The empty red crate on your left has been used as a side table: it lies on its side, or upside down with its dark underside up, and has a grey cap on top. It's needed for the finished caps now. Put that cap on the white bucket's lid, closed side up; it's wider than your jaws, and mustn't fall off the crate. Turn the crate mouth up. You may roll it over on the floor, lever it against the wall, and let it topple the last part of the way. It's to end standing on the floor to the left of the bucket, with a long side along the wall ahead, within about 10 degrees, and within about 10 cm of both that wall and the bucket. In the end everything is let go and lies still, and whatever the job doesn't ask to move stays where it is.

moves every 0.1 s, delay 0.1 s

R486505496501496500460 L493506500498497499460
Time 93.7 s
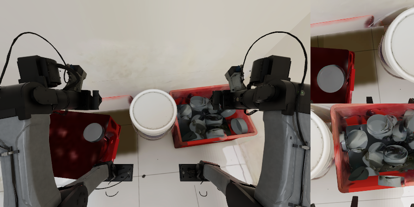C563 R567604307500590545600499503092 L431601307500588547600501498092

R473510491501493501460 L486511500496494497460
R463511487502491501479 L480516501495491496479
R473504489504494501500 L486513501496493496500
R474504489504495501500 L487512501496493496500
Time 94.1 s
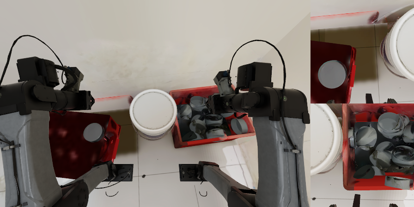C563 R558608305494590543599500513051 L427605307498590543600500505051

R471507489504494501500 L485512502497492495500
R464510486503493502500 L481516502496490495500
R475506489503496501500 L487513502497493495500
R476506490503497501500 L487511503497493495500
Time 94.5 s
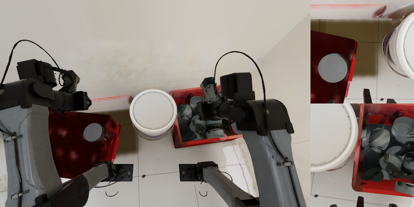C563 R546612301488589544597501524051 L422610307498593537599497513051

R473508490503496501500 L485512503497492495500
R467511487503494502500 L481515503496490495500
R477506490503497501500 L486511502497492495500
R477506490503497501500 L485511502498492495500
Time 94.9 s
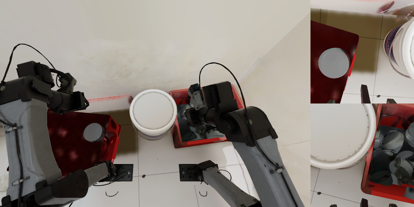C563 R535616297482588544594502534051 L417614307498595532598495521051

R473507491504496501500 L484512503498491495500
R467511488504494502500 L481516503496490495500
R478507492503497502500 L486513503497492496500
R478507491503497501500 L485513502497492496500
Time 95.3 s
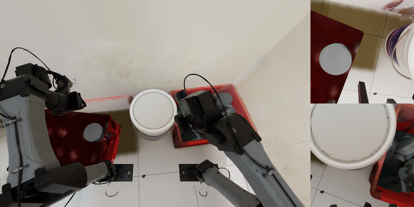C563 R525620294477587544590503543051 L412618307499596527595493529051

R473507491503496502500 L483512502497491496500
R467510489503494502500 L479515502496489495500
R478507493503497501500 L484512503498491496500
R477509493502497501500 L484510503498491497500
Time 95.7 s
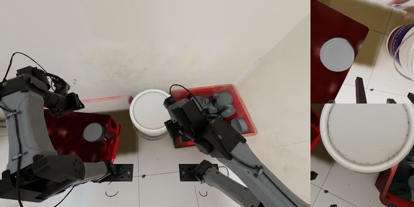C563 R514623290471585543585503552051 L407624307501598521592491538051

R472511493503496501500 L482509503498491497500
R466514490502494501500 L478513503497489496500
R477512493501496500500 L482509504498491497500
R477511494502496500500 L482506505499491498500
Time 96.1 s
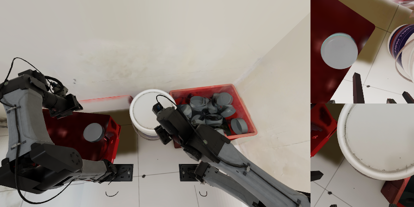C563 R503626286465584541580504560051 L402629306504599515588490546051

R471511493503495501500 L479505506499490499500
R465514490503493500500 L475507505498489498500
R476512493502496499500 L479505505499491499500
R476512494502496500500 L480505504498491499500
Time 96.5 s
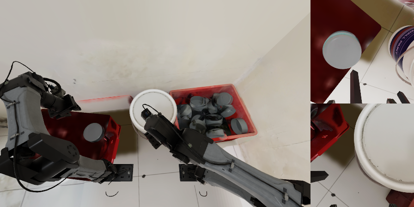C563 R493630283460583539574504567051 L397634307506599511584489554051

R471511493503495501500 L478506504498490499500
R465515490502493501500 L475509503497488498500
R476513492501495499500 L479507502497490499500
R476512493502495499500 L479506502497491499500
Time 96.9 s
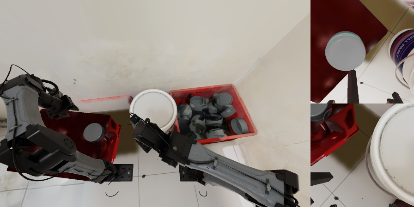C563 R482634279455581537567503574051 L392638308509599507578489561051

R470511492503493501500 L478506502497490499500
R464513490503491501500 L474509502496489499500
R475511492502494500500 L479507501497491499500
R473510492503493500500 L479508502497491500500
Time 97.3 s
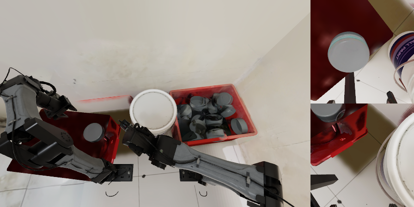C563 R472639276452581534561503579051 L387642308512599503572489568051

R467509492503491502500 L477508502496490500500
R461512491504490501500 L473511501495488499500
R470507493503492501500 L477509500496490500500
R467503495503492502500 L478510500496490500500
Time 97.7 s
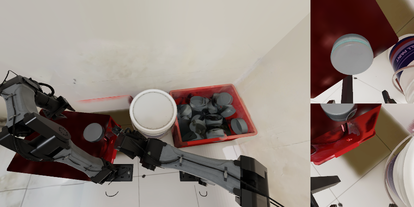C563 R464646273450581531555502584051 L382647309515599499566490574051

R460501498503492504500 L477509501496490500500
R453505498503491504500 L474513501495489499500
R465504497502492503500 L478511499496491500500
R466505500502493503500 L479514498496491500500
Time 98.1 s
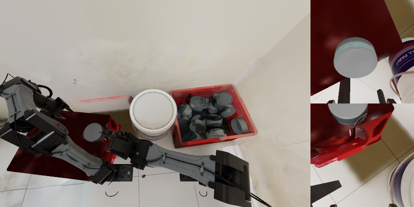C563 R454652273448580529549500587051 L376651309519598495559492580051

R462506503502494504500 L479516499496490500500
R456512504502494504500 L477521499495489499500
R467509502502495503500 L481517498495490499500
R468510504501496503500 L484519497495491500500
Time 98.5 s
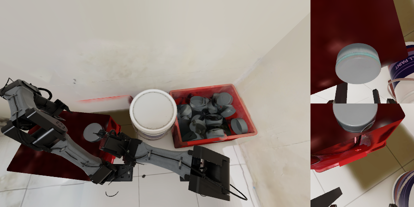C563 R444658274446580528546500589051 L372658309522597492552495585051

R464509508501496504500 L486521497496492501500
R459514511501497504500 L486527497496492500500
R469512508501497502500 L488523496497493500500
R470512510501498502500 L494525494497494500500
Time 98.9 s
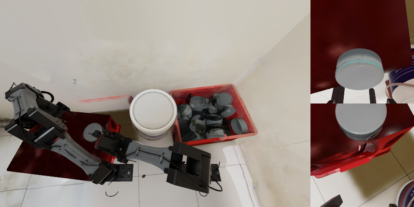C563 R436666276445579527544500590051 L370665308525596489547498588051

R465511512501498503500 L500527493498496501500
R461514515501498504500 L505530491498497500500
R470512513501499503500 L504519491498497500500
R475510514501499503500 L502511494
